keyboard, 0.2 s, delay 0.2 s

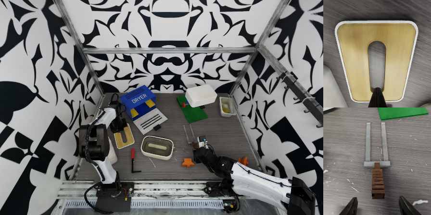R 229 816 315, -11 70 70, 99 0 16, 60. L -269 830 450, 0 100 1, 91 -1 41, 0. Camera 894, 0 78 62, 100 0 0

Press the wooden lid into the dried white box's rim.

R> x1 L> f11
